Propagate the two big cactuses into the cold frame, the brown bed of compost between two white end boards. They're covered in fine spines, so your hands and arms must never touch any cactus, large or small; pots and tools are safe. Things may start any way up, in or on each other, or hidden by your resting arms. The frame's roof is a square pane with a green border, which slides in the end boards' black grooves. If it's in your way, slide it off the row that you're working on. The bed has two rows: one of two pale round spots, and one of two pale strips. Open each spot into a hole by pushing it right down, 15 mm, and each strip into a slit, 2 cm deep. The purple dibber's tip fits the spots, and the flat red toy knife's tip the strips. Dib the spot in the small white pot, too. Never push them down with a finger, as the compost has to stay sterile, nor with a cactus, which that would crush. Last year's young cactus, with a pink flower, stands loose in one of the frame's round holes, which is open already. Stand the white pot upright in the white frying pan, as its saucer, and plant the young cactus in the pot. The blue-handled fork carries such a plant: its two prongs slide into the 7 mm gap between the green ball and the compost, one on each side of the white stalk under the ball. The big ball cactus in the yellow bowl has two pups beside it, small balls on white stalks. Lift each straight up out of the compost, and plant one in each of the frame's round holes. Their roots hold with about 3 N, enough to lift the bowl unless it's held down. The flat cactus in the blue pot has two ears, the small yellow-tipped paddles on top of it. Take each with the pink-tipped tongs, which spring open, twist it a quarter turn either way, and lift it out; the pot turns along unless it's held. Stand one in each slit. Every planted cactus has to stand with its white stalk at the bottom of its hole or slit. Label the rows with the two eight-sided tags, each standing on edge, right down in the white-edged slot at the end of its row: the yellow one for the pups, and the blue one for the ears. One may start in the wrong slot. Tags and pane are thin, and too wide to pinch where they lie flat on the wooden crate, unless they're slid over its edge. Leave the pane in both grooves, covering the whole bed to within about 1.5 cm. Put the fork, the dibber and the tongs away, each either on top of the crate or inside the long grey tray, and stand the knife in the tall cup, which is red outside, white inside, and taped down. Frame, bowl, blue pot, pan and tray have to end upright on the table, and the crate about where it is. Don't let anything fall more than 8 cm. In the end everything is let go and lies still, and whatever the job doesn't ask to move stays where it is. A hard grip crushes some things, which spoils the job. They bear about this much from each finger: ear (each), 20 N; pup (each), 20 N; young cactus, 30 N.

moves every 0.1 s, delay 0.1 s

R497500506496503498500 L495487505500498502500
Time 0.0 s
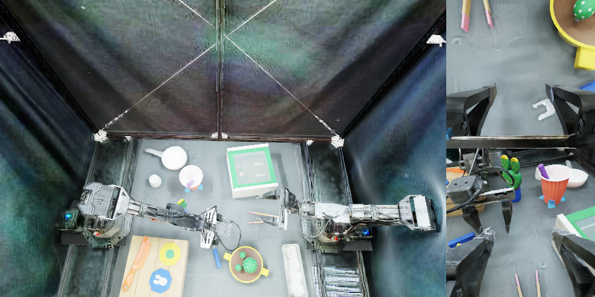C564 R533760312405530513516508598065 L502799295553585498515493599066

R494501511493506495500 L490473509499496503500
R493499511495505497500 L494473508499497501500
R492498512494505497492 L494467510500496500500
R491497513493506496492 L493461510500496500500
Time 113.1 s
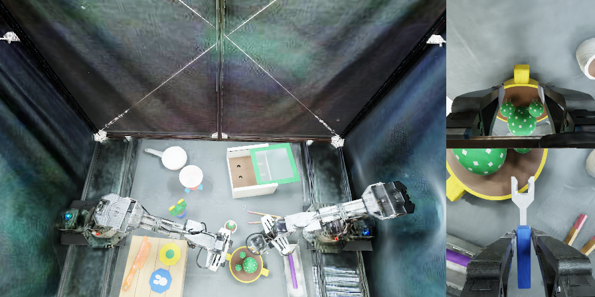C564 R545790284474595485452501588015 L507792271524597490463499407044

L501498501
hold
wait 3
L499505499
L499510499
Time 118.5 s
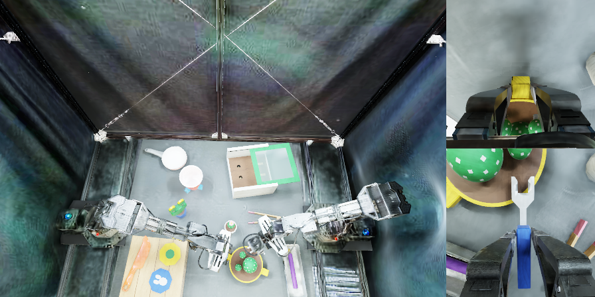C564 R543792283474595485452501588015 L509801271525596490465499406024

R493503495
R492503494500499501490
R492503494
R493503494
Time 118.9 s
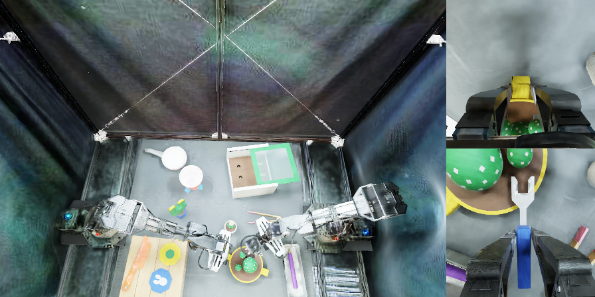C564 R541794282474595485452501588015 L509801271525596490465499406024

R493503494
R492502494
R492501494 L501499501
R492499494
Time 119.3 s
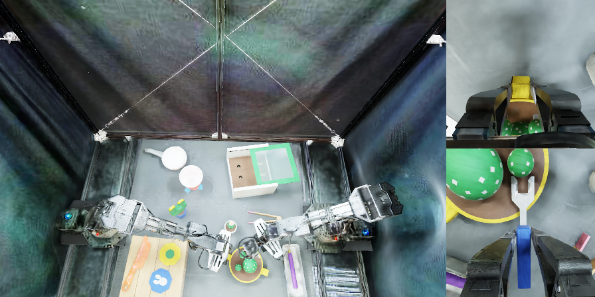C564 R539795281474595485452501588015 L508801271525596490465499406024

R492499494
R492499494
R492498494
R493499494
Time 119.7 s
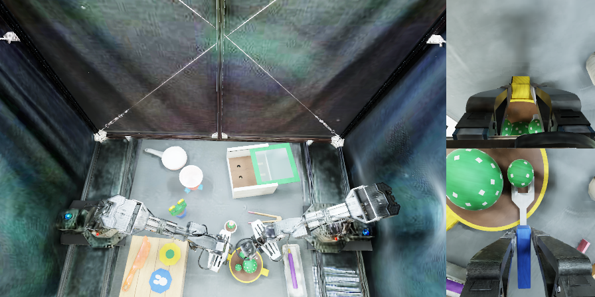C564 R536795280474595485452501588015 L508801271525596490465499406024

R493498494
R495498496
R497497497
R498498497
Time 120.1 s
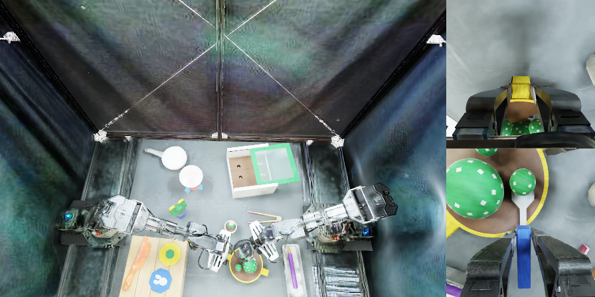C564 R535796279474595485452501588015 L508801271525596490465499406024

R498498498
R499499498
R498498498
R499499498
R499499498
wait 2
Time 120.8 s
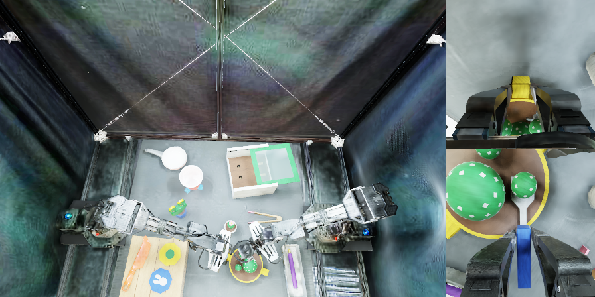C564 R534795278474595485452501588015 L508801271525596490465499406024

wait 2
R499499500499500502490
R499500499498500503490
R500499500498500504490
R501499501498500504490
R500498501497500505490
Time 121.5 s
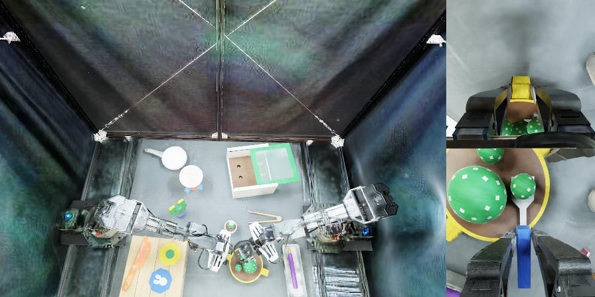C564 R534795277471594483452501587015 L508801271525596490465499406024

R500498502497500506490
R500495502497501506490
R500494503497501505490
R498491502497500505490
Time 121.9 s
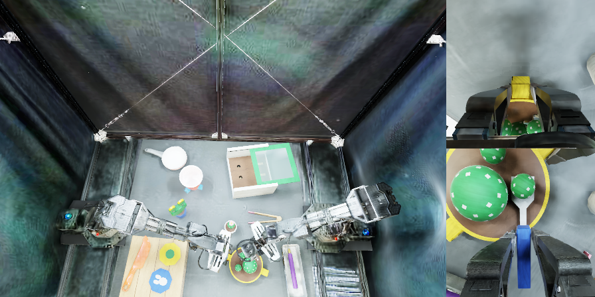C564 R534795277466592480451501587015 L508801271525596490464499407024

R499491502498501505490
R501495503499501503490
R501497502
R501499503
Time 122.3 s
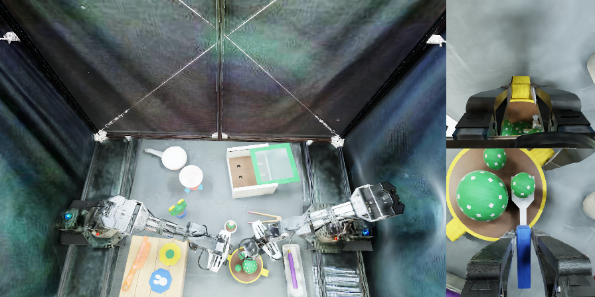C564 R533792277462590478451500587015 L508801271525596490464499407024

R502501503
R502501503
R503502503
R502502503
R502501502
